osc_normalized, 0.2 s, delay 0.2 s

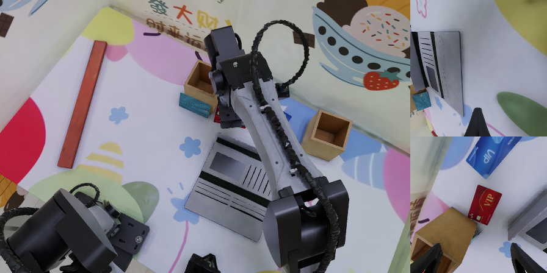R 362 80 114, 24 5 -97, -82 -52 -23, 81. L 35 -23 48, 64 -6 -77, -77 -5 -63, 0. Camera 55 1 811, 28 14 -95, 44 -90 0

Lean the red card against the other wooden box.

[0.045, -0.022, -0.071, 0.087, 0.122, -0.138, -0.71, 0.000, 0.000, 0.000, 0.000, 0.000, 0.000, 1.00]
